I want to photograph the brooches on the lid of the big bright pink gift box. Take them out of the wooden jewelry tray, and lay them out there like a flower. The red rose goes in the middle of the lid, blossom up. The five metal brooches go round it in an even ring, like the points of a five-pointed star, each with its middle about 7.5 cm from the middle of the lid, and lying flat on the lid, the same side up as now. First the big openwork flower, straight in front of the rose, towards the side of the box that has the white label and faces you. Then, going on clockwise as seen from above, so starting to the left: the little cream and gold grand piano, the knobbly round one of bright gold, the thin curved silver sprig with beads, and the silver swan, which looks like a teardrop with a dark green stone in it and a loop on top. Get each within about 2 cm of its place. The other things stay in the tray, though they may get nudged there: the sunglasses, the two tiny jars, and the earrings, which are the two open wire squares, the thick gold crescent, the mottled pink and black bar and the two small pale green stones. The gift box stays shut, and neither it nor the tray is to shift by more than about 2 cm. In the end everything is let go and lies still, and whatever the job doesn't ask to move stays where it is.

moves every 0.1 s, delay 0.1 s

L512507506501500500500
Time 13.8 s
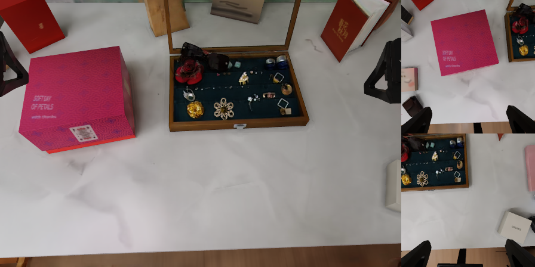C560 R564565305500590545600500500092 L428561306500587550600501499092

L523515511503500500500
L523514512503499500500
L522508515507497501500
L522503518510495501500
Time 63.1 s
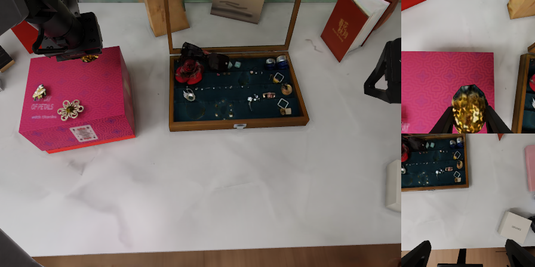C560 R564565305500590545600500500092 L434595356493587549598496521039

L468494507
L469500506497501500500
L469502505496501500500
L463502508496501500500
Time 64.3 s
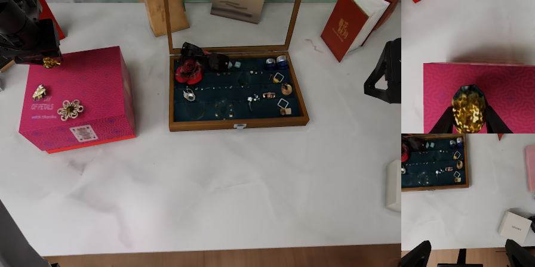C560 R564565305500590545600500500092 L410605359491594534597500524039

L497504504500500498500
L497506504499500499500
L497504504
L497502503
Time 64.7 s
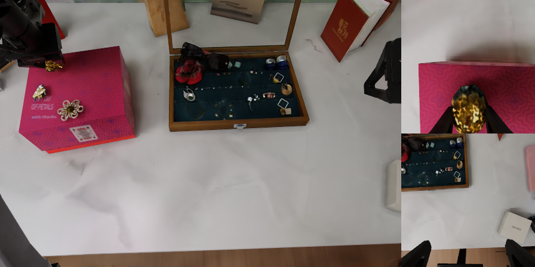C560 R564565305500590545600500500092 L410608359492595531597500524039

L497501503500500499500
L497501503
L497500503
L497499503
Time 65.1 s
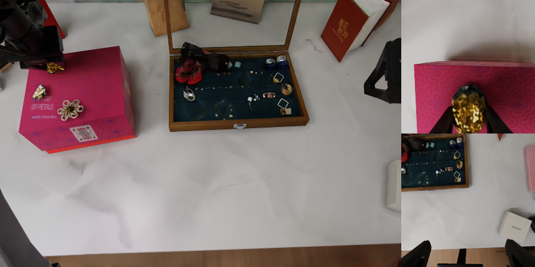C560 R564565305500590545600500500092 L410610359492595530597500523039

L497497503
L497497503
L497497503
L497497502
L498498502
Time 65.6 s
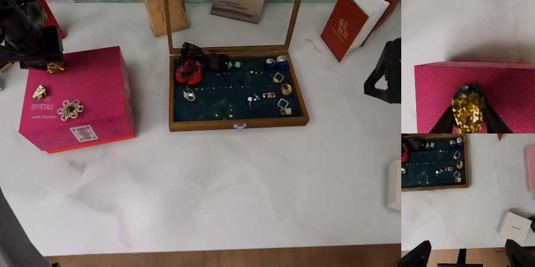C560 R564565305500590545600500500092 L410609360492595531597500524039

L500498501
hold
hold
hold
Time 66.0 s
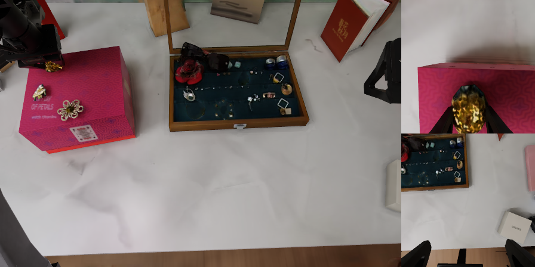C560 R564565305500590545600500500092 L409609360493595531597499524039

L501502500500500500490
L501504500
L500504500500500500519
L500504500500500500519
L501504500500500500513
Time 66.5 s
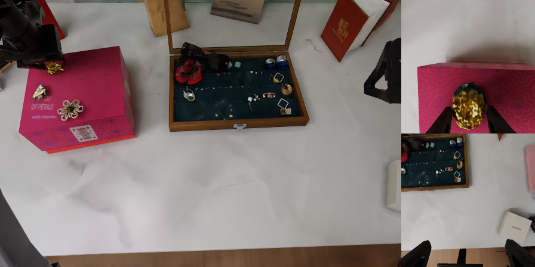C560 R564565305500590545600500500092 L409609360493595531597499524050

L500504500
L500504500
L500504500
L499495505503500501500
L498485511506500501500
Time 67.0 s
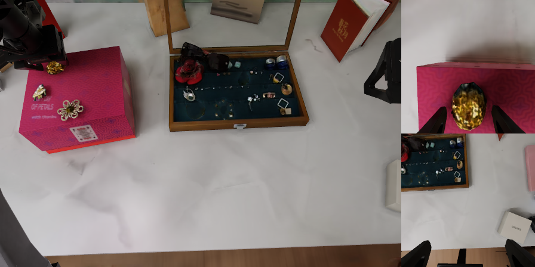C560 R564565305500590545600500500092 L409609360493595531597499524056

L503469511508500502500
L508454510508500502500
L522453506508501502500
L534460500507501501500
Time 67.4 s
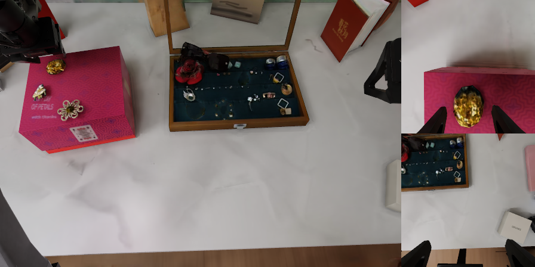C560 R564565305500590545600500500092 L409603363492593536597499524056

L546471493504501500500
L536471491505499500500
L533469491507497501500
L532472491509496502500
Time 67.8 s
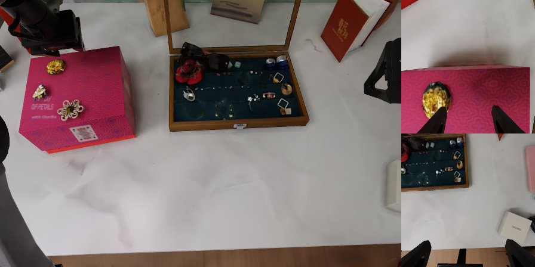C560 R564565305500590545600500500092 L424601363496593537598497517056

L536475494511496502500
L529474499512496503500
L531472503513496502500
L531472504514495502500
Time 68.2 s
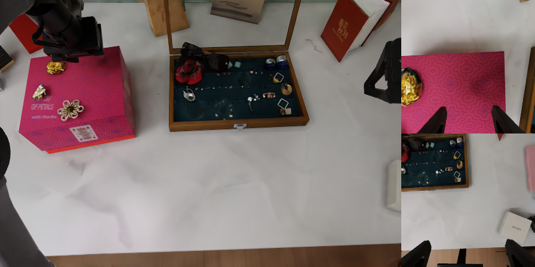C560 R564565305500590545600500500092 L436603360497592538599497515056

L536473502514495502500
L528472502513496502500
L529472503514496501500
L529473503514495501500
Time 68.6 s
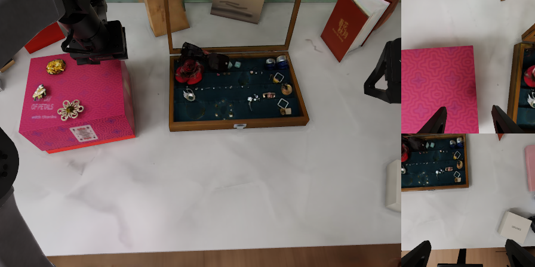C560 R564565305500590545600500500092 L447604359497591541599497514056

L534475501514495501500
L528473503514495500500
L530474503514496500495
L530474503515495499495
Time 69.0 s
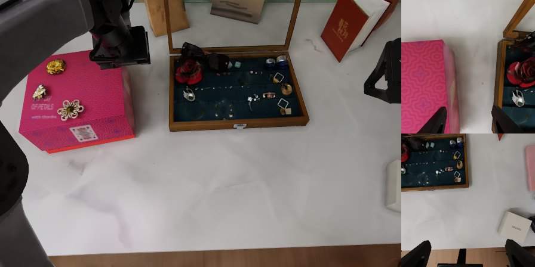C560 R564565305500590545600500500092 L458605358497589545599497512055

L534475502515495499500
L527474503514495499500
L530474504514495498500
L530475504514495498500
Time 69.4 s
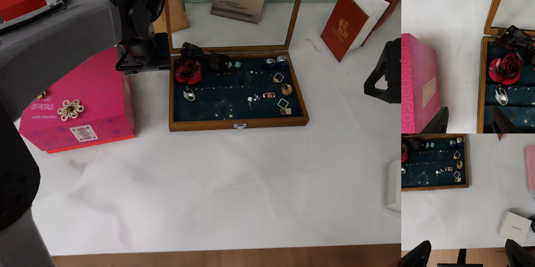C560 R564565305500590545600500500092 L470607357498587549599496510052

L535479503514495498500
L527481503512495498500
L530484503511495498500
L530488504510494499500
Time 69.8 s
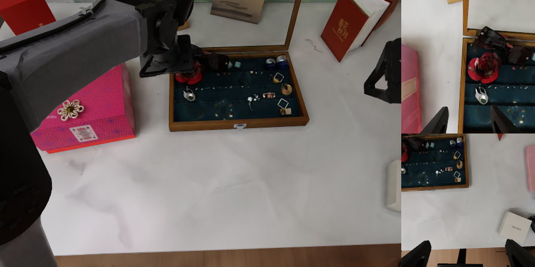C560 R564565305500590545600500500092 L483606356501584554599494508052

L535492504510494499500
L530493505509495499500
L533493507508495499495
L534490509509495499495
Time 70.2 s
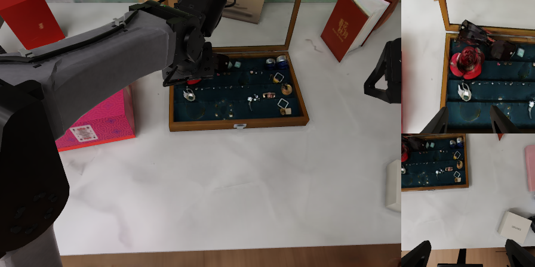C560 R564565305500590545600500500092 L493609353501583556600494507050

L539489510509495499500
L530490506508495499500
L532492504507495500500
L532493504506495500500
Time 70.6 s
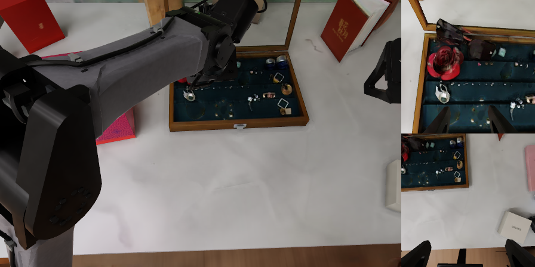C560 R564565305500590545600500500092 L504610354502581558600493506047

L537494504506495500500
L528496501505495501500
L527499498504496502500
L527501499504495503500
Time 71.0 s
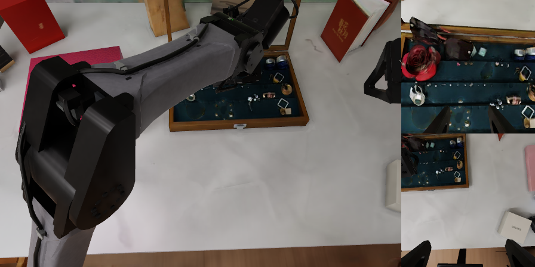C560 R564565305500590545600500500092 L516611354504580560600491505047

L533502500504495503500
L525501499503495503500
L519507496502495504500
L511510497501495505500
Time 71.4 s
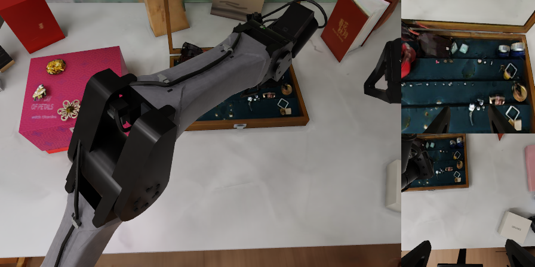C560 R564565305500590545600500500092 L528614354504579561600492503047

L510511500501495504500
L506509501501495504500
L503507499501495504500
L501504498502495504500
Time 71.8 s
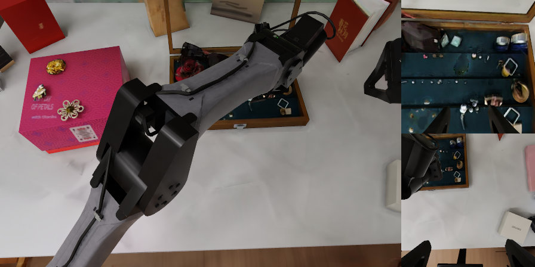C560 R564565305500590545600500500092 L532621354502581559600495504047

L499503499502496504500
L498502500502496504500
L499502500502496503500
L499499500503496503500
